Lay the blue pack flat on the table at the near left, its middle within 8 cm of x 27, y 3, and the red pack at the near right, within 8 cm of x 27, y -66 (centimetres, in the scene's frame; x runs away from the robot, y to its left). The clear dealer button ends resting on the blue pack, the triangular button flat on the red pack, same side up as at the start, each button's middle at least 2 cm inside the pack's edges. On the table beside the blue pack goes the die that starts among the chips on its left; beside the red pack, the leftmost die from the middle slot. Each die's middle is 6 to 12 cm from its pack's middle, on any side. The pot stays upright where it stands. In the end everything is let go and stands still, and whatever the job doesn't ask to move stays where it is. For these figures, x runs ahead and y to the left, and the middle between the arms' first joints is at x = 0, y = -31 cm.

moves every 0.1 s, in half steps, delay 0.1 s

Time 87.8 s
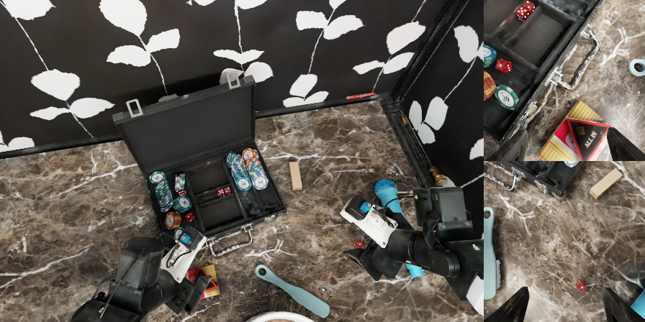C561 R556665297458585533563501578076 L474675286537580547584493446080

L484460540492434509500
L481472535490434510500
L480480531488434512500
L478480530489434512500
L480476531489434512500
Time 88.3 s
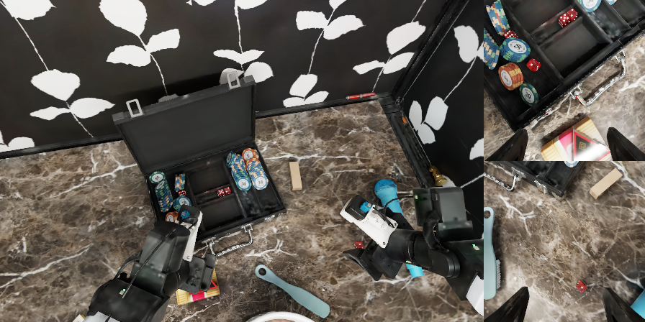C561 R556665297458585533563501578076 L474672292516586548597495477080

L478476530491436513500
L476478530491436513500
L474480528491438513500
L474482528489438512500
L476484530489440514500
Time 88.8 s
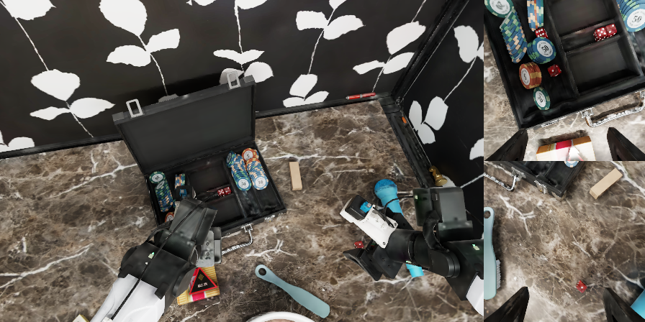C561 R556665297458585533563501578076 L473671299496590543600500509080

L475492536491444515500
L475498534491450515500
L472500527491458515500
L473500521495470513500
L475496515498478512500
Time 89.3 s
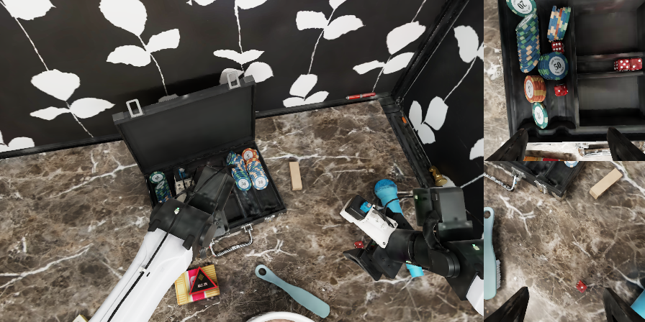C561 R556665297458585533563501578076 L474674308484593534594505533080

L475492512502484511500
L476488518504488509500
L476488520504490509500
L477486524507490507500
L477488522507490507500
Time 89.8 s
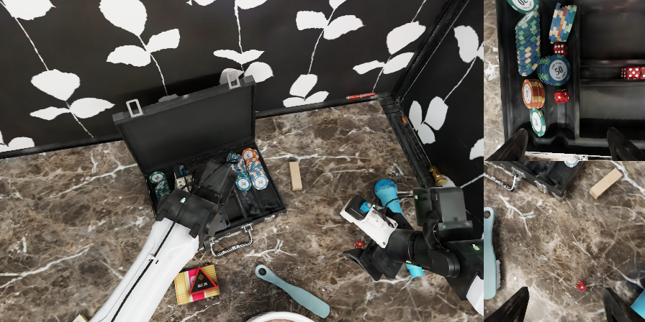C561 R556665297458585533563501578076 L473676310482593531593507535080

L478488518507492507500
L480484517507492507500
L481482513507492507500
L484480511507492507500
L482480509507494507500
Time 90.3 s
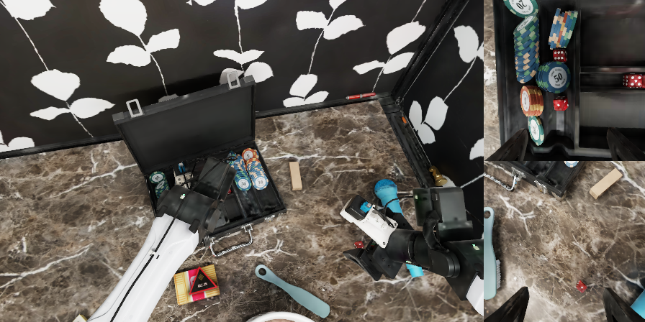C561 R556665297458585533563501578076 L473678311481593531593507536080

L482480509507494507500
L482480509507494507500
L482480509507492507500
L482480509507492507500
L482480509507492507500
L482480509507494507500
L482480509507494507500
L484482509505494507500
L486482508505494505500
L486484508505494505500
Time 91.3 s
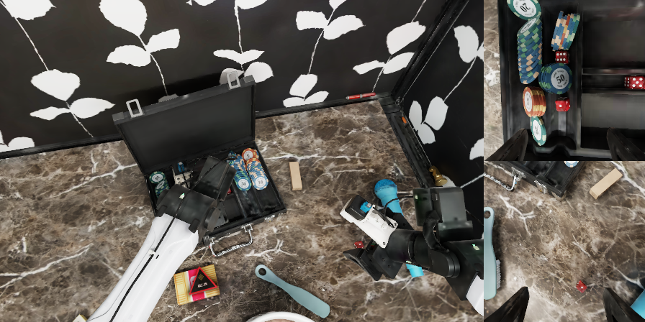C561 R556665297458585533563501578076 L472677312480593532593507536080

L487488506505494505500
L487488506505494505500
L487488504505494505500
L487488504505494505500
L487488504503494505500
L487488504503494505500
L487488504503494505500
L487488506505494505500
L489488506505494505500
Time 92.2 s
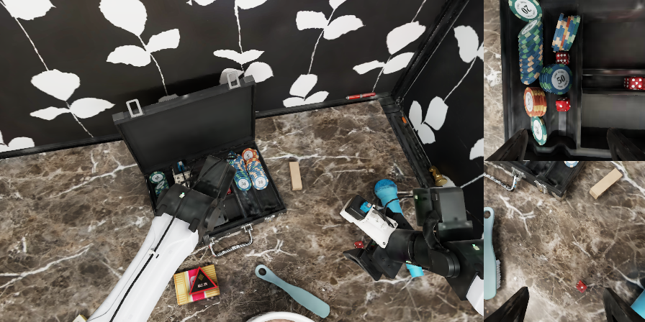C561 R556665297458585533563501578076 L472677312480593531593508537080

L489488506505496505500
L491488506504496503500
L493490505504496503500
L493490505
L493492503
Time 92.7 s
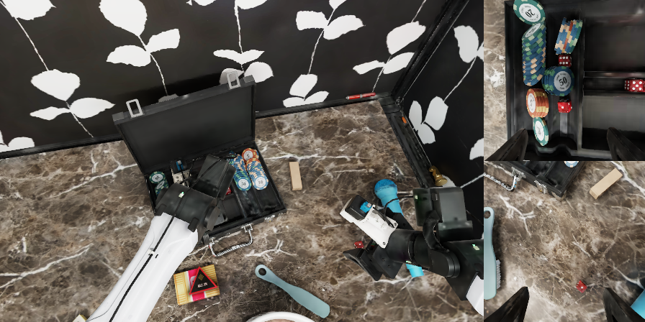C561 R556665297458585533563501578076 L471676312479592532592508537080

L493492503
L491496502504494503460
L493498505504492503460
L491500504504492503464
L491502504504492503484
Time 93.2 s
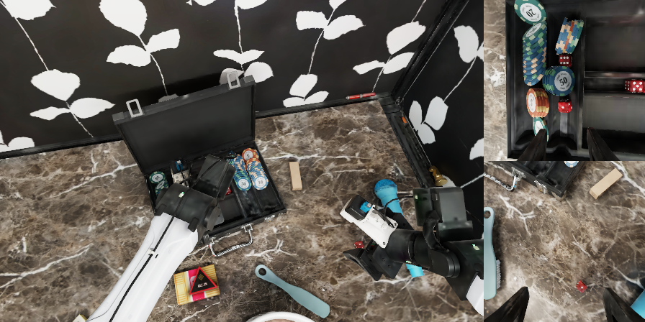C561 R556665297458585533563501578076 L471676312479592532592508538037

L491504504504490503492
L491504504504490503500
L491506504504490503500
L493506505504490503500
L493506505504490503500
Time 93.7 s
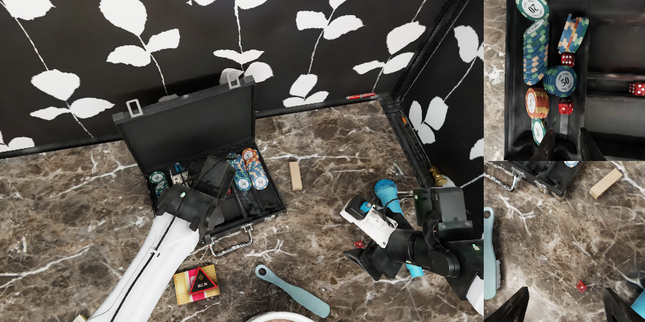C561 R556665297458585533563501578076 L471678312478592531591508541026

L493506507504490503500
L492516509504492503500
L490520510504494503500
L490516510506496503500
L488520510504496503500
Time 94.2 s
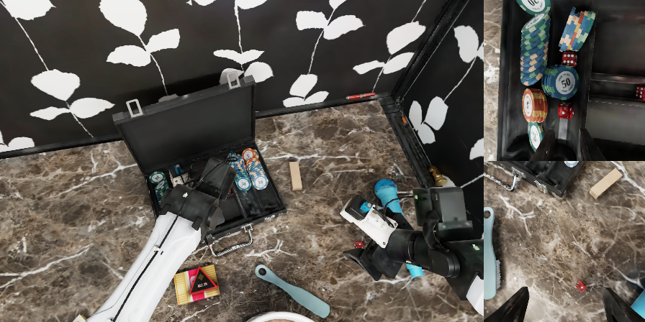C561 R556665297458585533563501578076 L471681312477592530590508544026

L488524508503496505500
L490522508
L491520506
L491522504
L491522506
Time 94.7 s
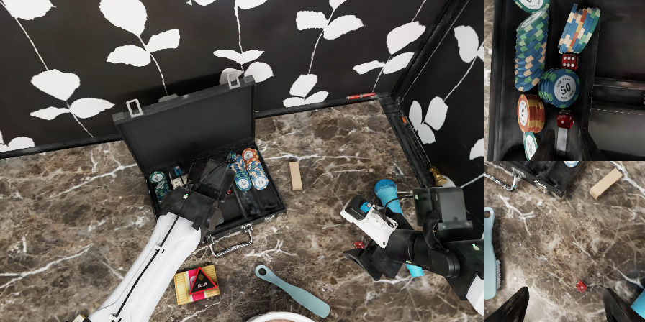C561 R556665297458585533563501578076 L470684313477592531589508544026

L489528504
L487528502
L488528498
L489526496
L489526494495498503500
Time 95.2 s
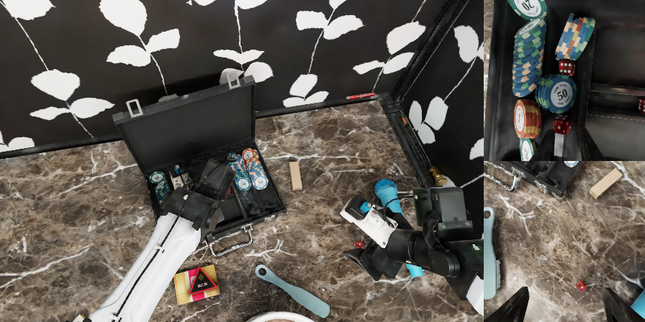C561 R556665297458585533563501578076 L470684315477591533589506545026

L487528493495498503500
L489528492495498503500
L489526492495498503500
L488528489493498505500
L488526489493498505500
L488526489493498505500
L488518488493498505500
L489510486493498505500
L491502486493498505500
L491492484493498505500
L491492486495498503500
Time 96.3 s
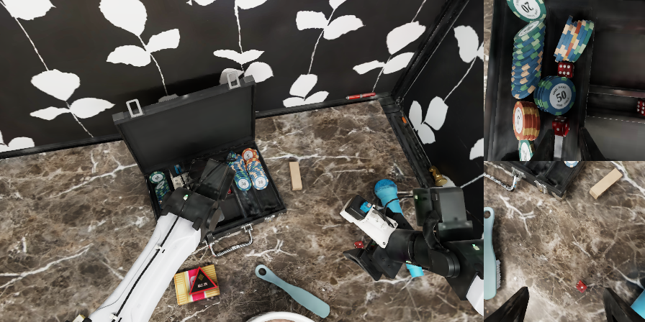C561 R556665297458585533563501578076 L470684314476591533589507545026

L492494490
L495494495
L495494495
L495494495
L495494495
L495494495
L495494495
L495494495
L496494497
L496494497
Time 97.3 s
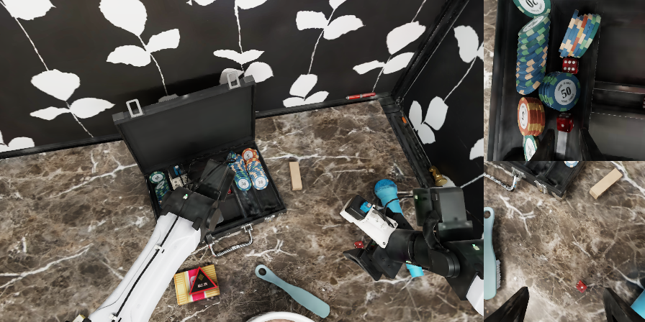C561 R556665297458585533563501578076 L470684314475592532589508545026

L496494497
L496494497
L496494497
L496494497
L496494497
L496494497
L496494497
L496494497
L496494497
L496494497
L498494498
L500492500
L502488509
L504488509
L504486509
L504492511
L504498511
L504504513
L504510513503500496500
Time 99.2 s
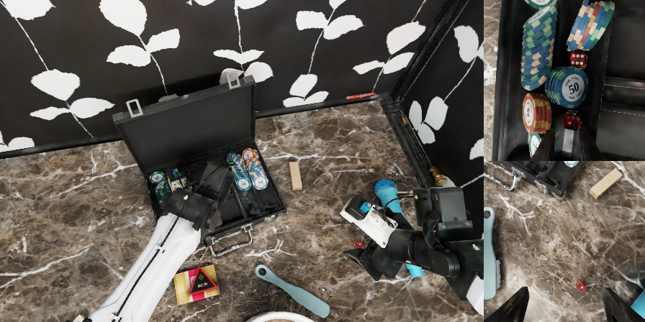C561 R556665297458585533563501578076 L468685312474592529588511545026

L503512515
L503516517
L505516517
L505516515
L506518511
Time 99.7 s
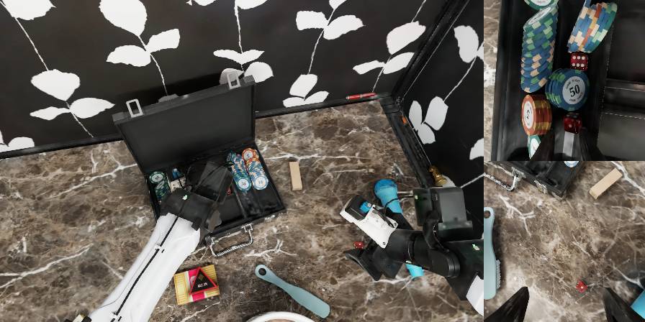C561 R556665297458585533563501578076 L468685312474592530588510546026

L506518511
L506518511
L506518511
L506518511
L504518511
L506518511
L506518511
L506518511
L506518511
L506518509
L504518509
L505518507
L506518503
L506518501
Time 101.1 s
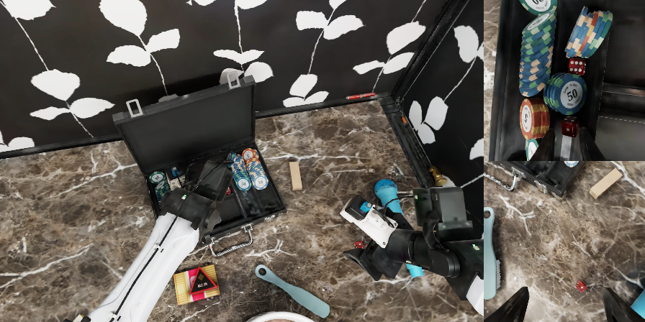C561 R556665297458585533563501578076 L468685314474592531588509546026

L506518501
L506518501
L506518501
L504516501
L506510501
L506508501
L508508502
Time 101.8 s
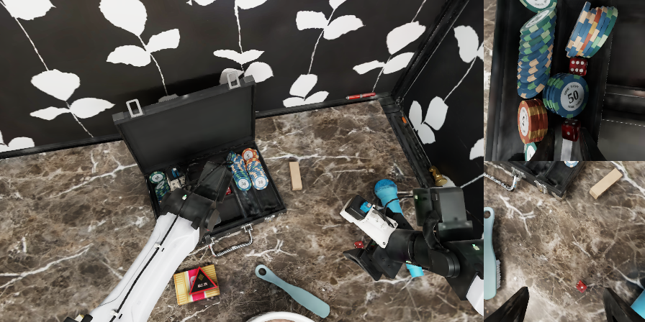C561 R556665297458585533563501578076 L468686314474592530588510546026

L506508501
L508508502
L510508500
L510508500
L510508500
L510508500
L510508500
L510508502
L508508502
L506508501
L506504501
L506504501
L506504501
L506504501
L508504502
L506504501
L506504501
L506504501
L506504501
L506504501
L506504501
L506502503
L506502503
L506502503
L506502503
L506502503
L506502501500500498482
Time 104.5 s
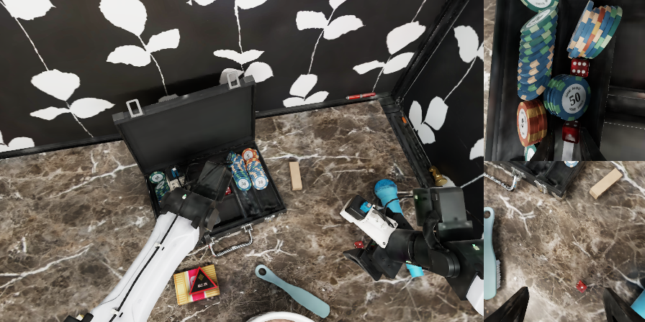C561 R556665297458585533563501578076 L468687314474592530588510546025

L506502503500500498482
L502498500500500500491
L500498498500500502493
L498498498500500502493
L498498498500500502493
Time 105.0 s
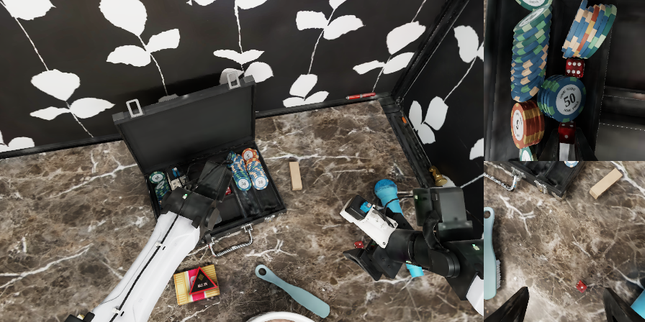C561 R556665297458585533563501578076 L468687314475592530588509546015

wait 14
L499474494
L500450492
L493422484
L483400482502500498490
L458412465503502496490
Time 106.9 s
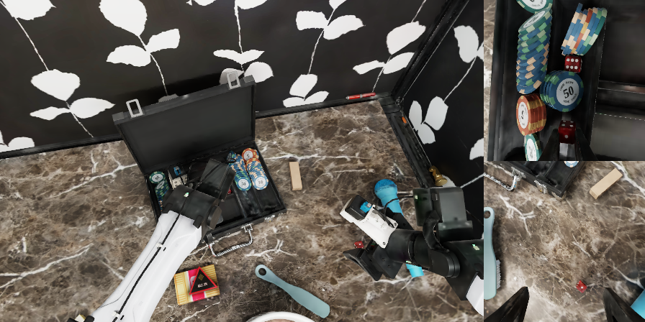C561 R556665297458585533563501578076 L469684313474592528589511545015

L437408455507504495490
L433412454512506492490
L425422469516504491490
L422444473516506491490
L424458471514508491490
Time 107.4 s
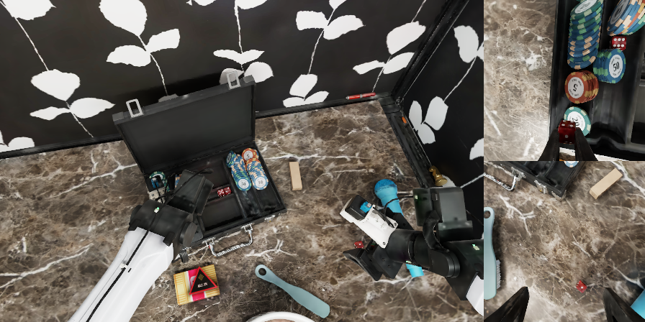C561 R556665297458585533563501578076 L458677301474593526589513543015

L451458488516508491490
L455452491518508489490
L450452486520510490490
L433454467516510491490
L423450467516508491490
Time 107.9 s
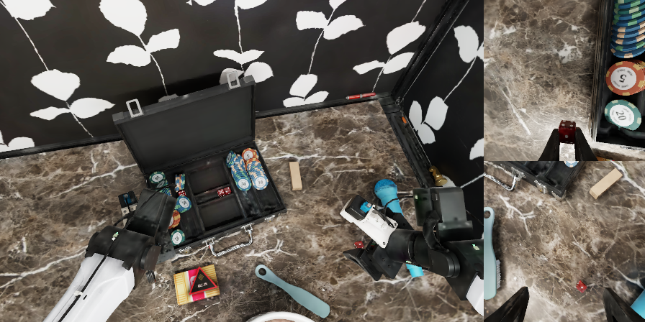C561 R556665297458585533563501578076 L445677291478594526591510540015

L424450471518510491490
L429456468518512491490
L454462483516510493490
L454464483516512493490
L449464480518512493490
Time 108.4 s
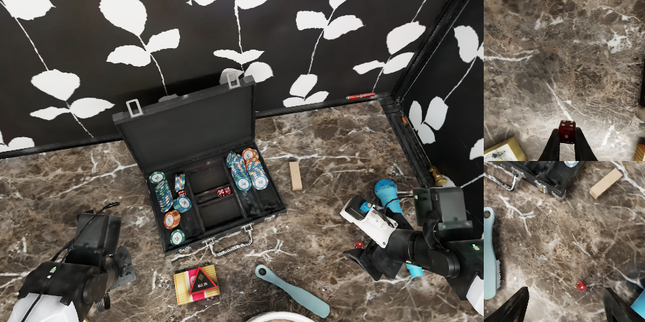C561 R556665297458585533563501578076 L432675284482594529592506538015

L432468460516512493490
L426476461517510495490
L435488469517512495490
L442504472517514495490
L463496489517512497490
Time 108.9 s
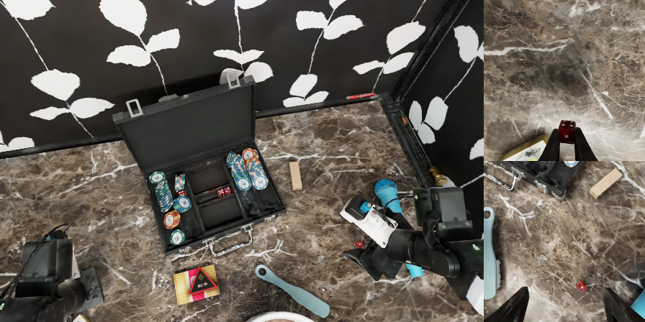C561 R556665297458585533563501578076 L418678272486595529593503536015

L476500499519510498490
L486500511520510500490
L486508509518506500490
L482508509516504499490
L483504513516504499490
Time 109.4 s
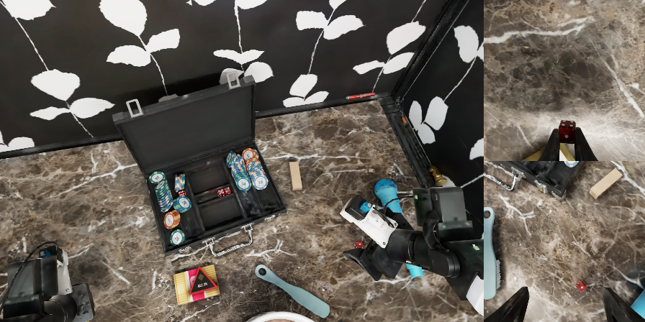C561 R556665297458585533563501578076 L415684269488595530594502533015

L485498513516502501490
L489500512512502500490
L492504511512502500490
L492506509510502500490
L493510507508502500490
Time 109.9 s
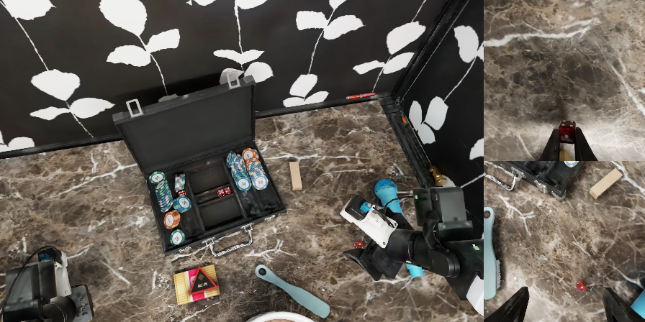C561 R556665297458585533563501578076 L414686270488594533595501532015

L490508508508502500490
L490502508510500500490
L490496508511500498490
L493496505509500498490
L493496503506500499490
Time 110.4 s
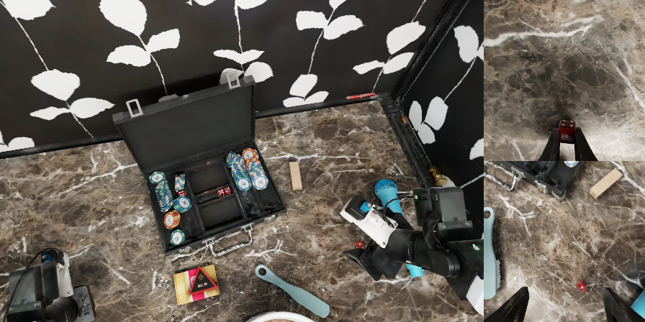C561 R556665297458585533563501578076 L414688270488593534595501532015

L494496501
L494496501
L496496501
L496498501
L496496501506502499490
L496496501506502499490
L496496501
L496496499
L496496499
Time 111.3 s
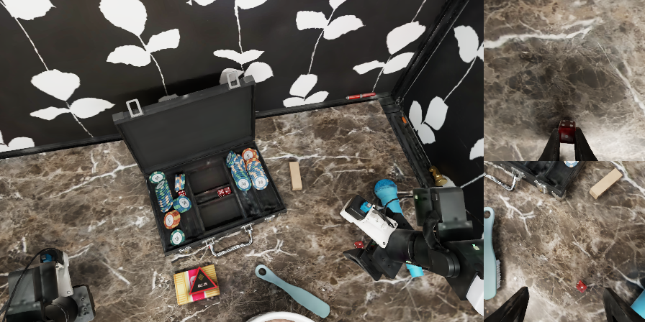C561 R556665297458585533563501578076 L413688271487593535595501532015

L496496497
L496496497
L497498495
R472500499498490498510 L497496495502500498531
R444498497499480496510 L497494495502500498531
